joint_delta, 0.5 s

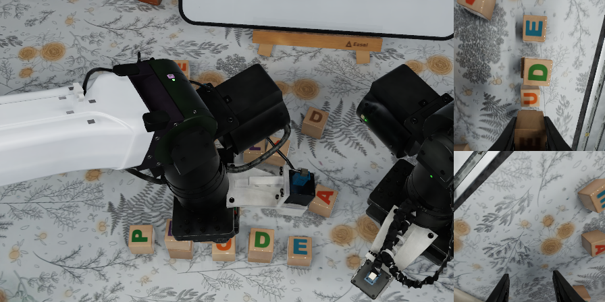R joints 39 75 52 -67 0 -105, 160 -180 86, 0 -1 -100, 60 80 0, 48. L joints -56 93 68 -57 6 31, 161 36 85, -2 -17 -99, -100 -5 3, 30. Camera -99 -1 724, 49 5 -87, 7 -100 -2

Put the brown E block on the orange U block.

R500500500500500500501 L497498438593509513488
